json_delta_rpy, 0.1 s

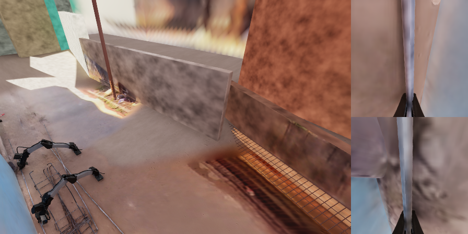R 615 -481 22, 56 1 -83, -83 1 -56, 8. L 636 424 16, 57 -1 -82, 82 2 57, 8. Camera 371 1959 1760, -62 -56 -54, -67 74 0

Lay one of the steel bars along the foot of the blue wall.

{"right": {"position": {"x": 0.0, "y": 0.1, "z": 0.5}, "grip": 0.00}, "left": {"position": {"x": 1.1, "y": -2.2, "z": 0.8}, "rotation": {"roll": -0.2, "pitch": -0.2, "yaw": -0.3}, "grip": 0.00}}
